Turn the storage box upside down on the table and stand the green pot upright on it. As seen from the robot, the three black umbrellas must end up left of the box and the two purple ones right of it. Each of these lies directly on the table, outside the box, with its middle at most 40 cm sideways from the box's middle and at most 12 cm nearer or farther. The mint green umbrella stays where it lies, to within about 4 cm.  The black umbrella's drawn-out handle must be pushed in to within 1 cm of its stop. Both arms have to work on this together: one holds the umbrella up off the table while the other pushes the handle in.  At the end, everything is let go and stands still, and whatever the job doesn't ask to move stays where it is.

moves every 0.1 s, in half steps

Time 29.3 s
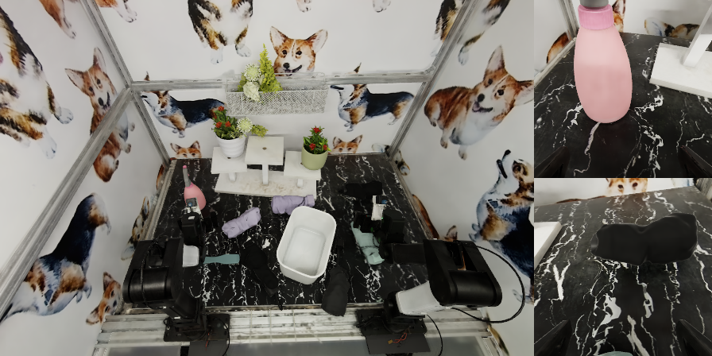C550 R594709375498548588599510497091 L427705374482541589598498520090

R500476496
R501452494
R494420493
R488398497
R459402499
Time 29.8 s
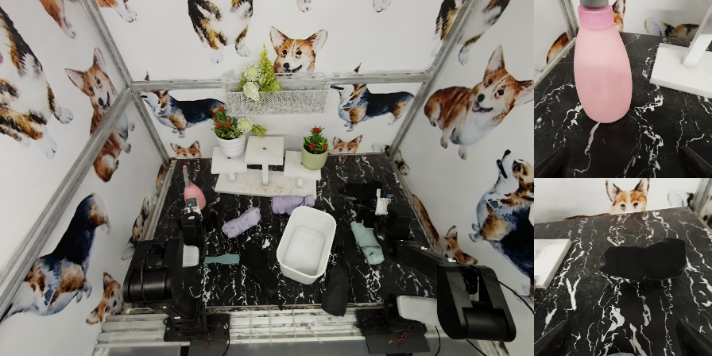C550 R593694375498544590600509498091 L427705374482541589598498520090

R433420498491500500500
R399442505487504500500
R389452513487510500500
R383452520489514500500
R390452525491518500500
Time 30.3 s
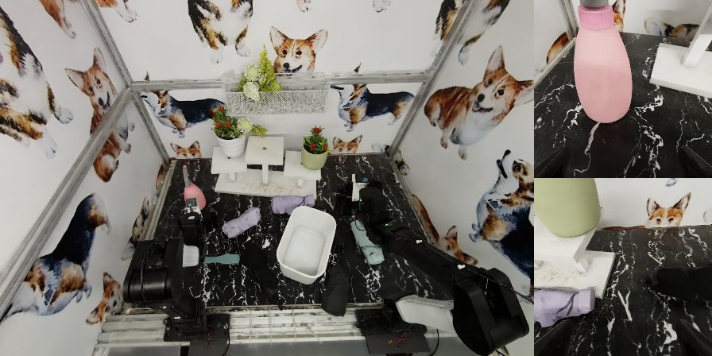C550 R566680379490546588599509506091 L427705374482541589598498520090

R394450526494520499494
R393448528498522499494
R386458523498520499488
R380470518498520499488
R393490508494506489488
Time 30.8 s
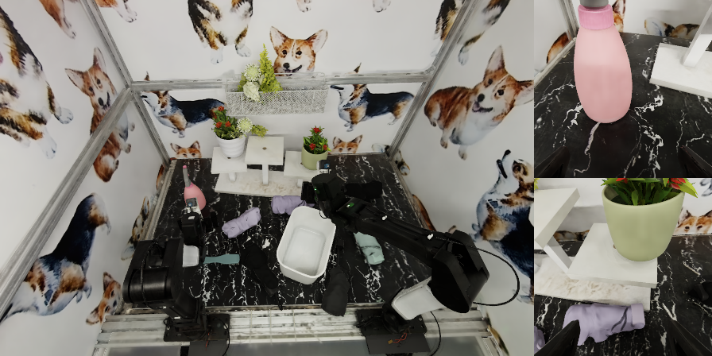C550 R536671384491548587599509505074 L427705374482541589598498520090

R409504502491496476492
R435514497487474461495
R445518495484456449500
R446524489481438441500
R437530484480424438500
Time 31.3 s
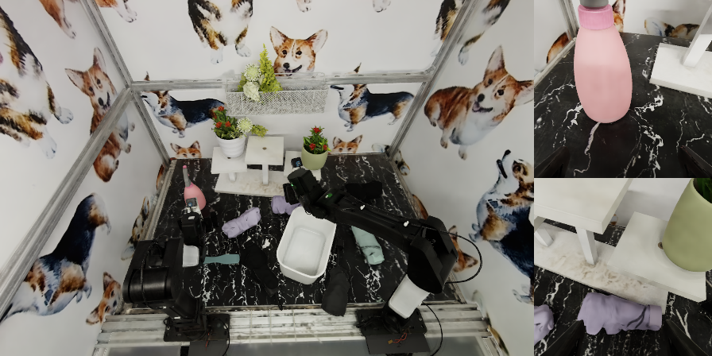C550 R521673385485557581596488526068 L427705374482541589598498520090

R432540480480416438500
R430550475481410441500
R429556472484406444500
R428558470486404450500
R428560465488402455500
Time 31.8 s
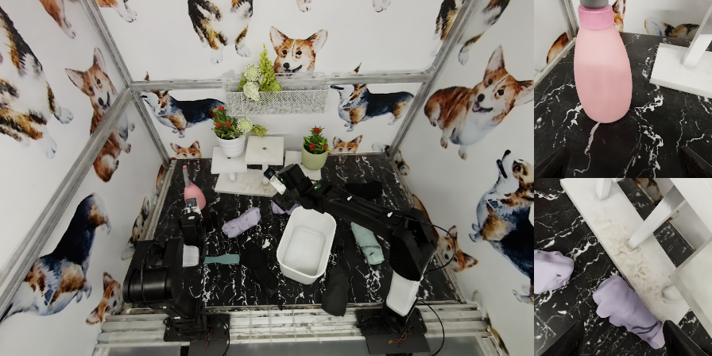C550 R507682381468572561561466572068 L427705374482541589598498520090

R429562463490400458500
R430564461493396466500
R428564461494394471500
R427564458497392477500
R425562457499390484500
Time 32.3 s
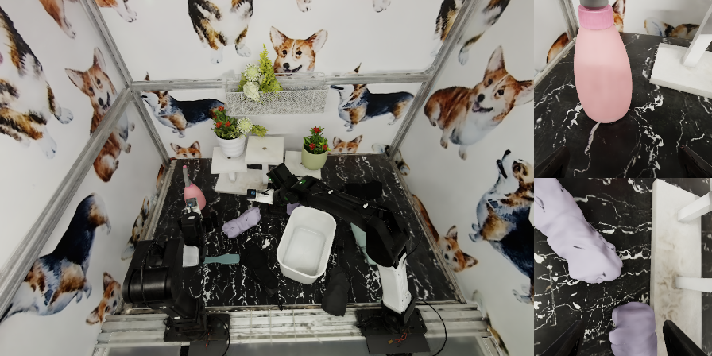C550 R493694377454582535502462592068 L427705374483541589598498520090

R428564454500390491500
R427564452500390496500
R439556455500402500500
R449548457498416504500
R472530461496442505500
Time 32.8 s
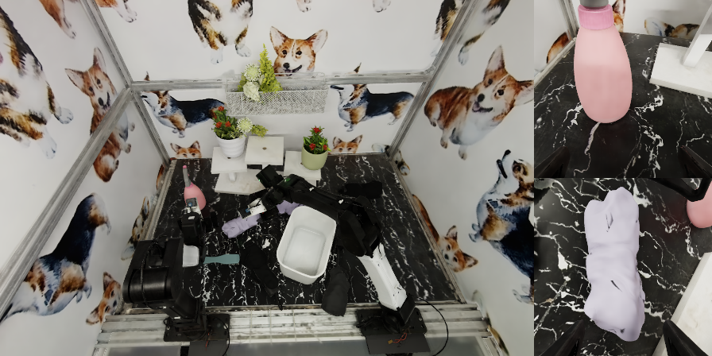C550 R480704373444582507451460577068 L427705374483541589598498520090

R486514467494464504500
R497506472493480501500
R498504479493488501500
R501504483491492500500
R502506486491494500500
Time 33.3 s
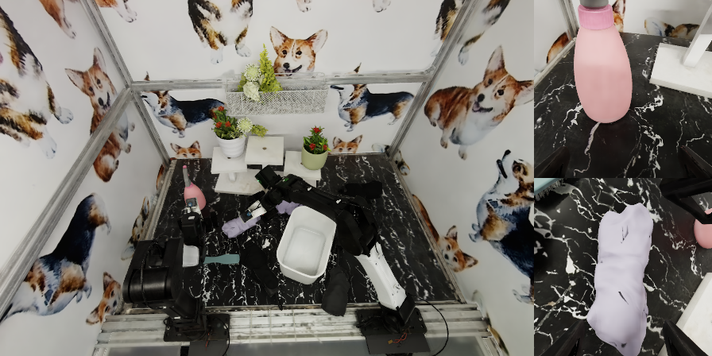C550 R479705370442581502444458572068 L427705374483541589598498520090

R502506486492496499500
R500506487492496499500
R501506487492496499500
R503506488492498499500
R503508488492498499500
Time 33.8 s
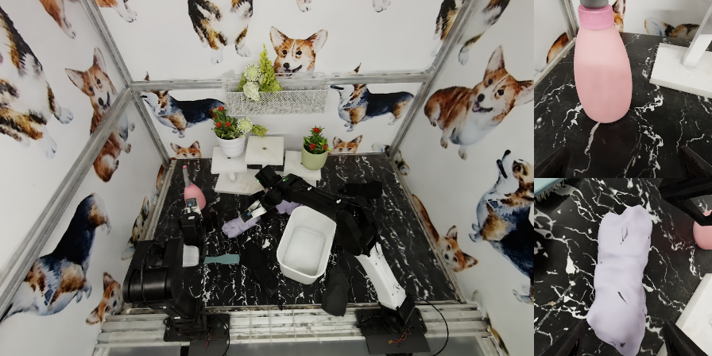C550 R479705370442581502444458571068 L427705374483541589598498520090

R502510486492498499500
R504510486492498499500
R503510488492498499500
R503510488492498499500
R503510488492498499500
R503510488492498499500
R503510488492498499500
R503510488492498499500
R503508488492498499500
R501508492494498499500
R500506496
